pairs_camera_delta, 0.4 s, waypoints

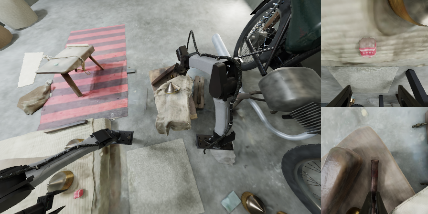R 143 -281 741, -7 -7 100, 93 35 9, 8. L -534 504 493, 29 32 90, -24 -89 39, 70. Camera 884, -3 -40 -92

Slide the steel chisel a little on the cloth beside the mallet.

R: position x=-4 y=-7 z=-21 rotation rx=-0.7 ry=-0.2 rz=+0.5 grip=-8 | L: position x=+0 y=+0 z=+0 grip=+1
